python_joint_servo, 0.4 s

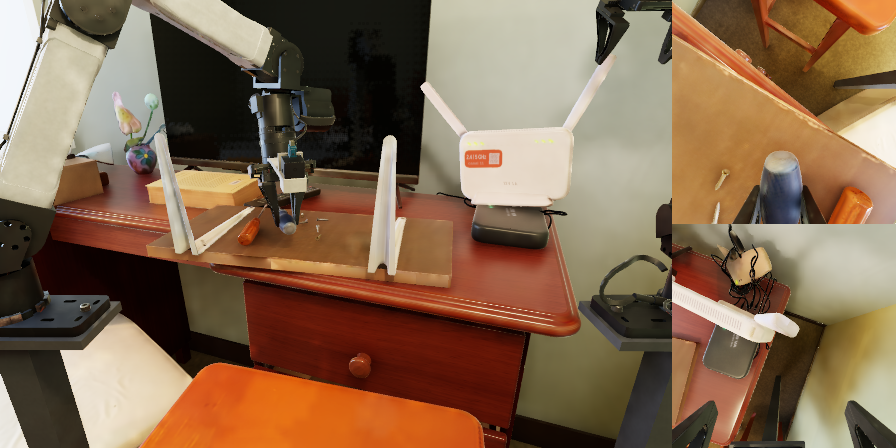R joints -12 78 97 -84 -5 -11, 278 -447 310, 45 0 -89, -1 -100 0, 95. L joints -49 118 91 -69 14 113, 208 98 69, -25 -9 -96, -31 95 0, 27. Camera -408 1 289, 94 2 -35, 2 -100 -1
right.servo_j([-0.217, 1.355, 1.699, -1.458, -0.093, -0.192])
right.gripper.move(0.095)
left.servo_j([-0.853, 2.060, 1.594, -1.207, 0.250, 1.979])
left.gripper.move(0.027)

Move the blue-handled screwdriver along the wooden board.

left.servo_j([-0.842, 2.113, 1.571, -1.183, 0.309, 2.027])
left.gripper.move(0.000)
